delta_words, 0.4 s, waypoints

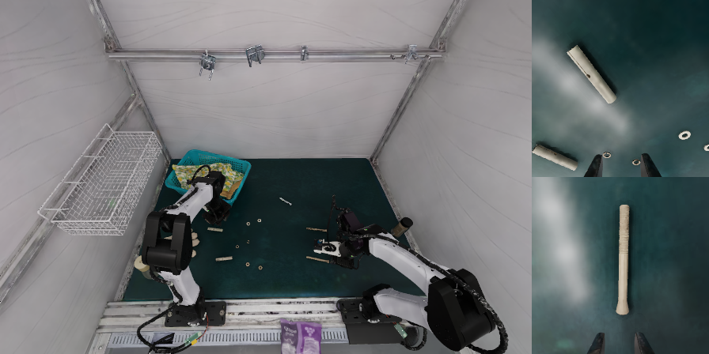R 264 838 297, -25 97 5, 22 1 98, 22. L -177 800 436, 7 100 1, 63 -5 78, 27. Camera 882, 0 76 65, 100 -1 0

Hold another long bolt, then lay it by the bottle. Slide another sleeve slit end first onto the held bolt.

R right 1 down 2 away 2 cw 1 tipright 1 open 1 L left 23 down 40 near 1 tipnear 2 ccw 32 tipleft 4 open 1
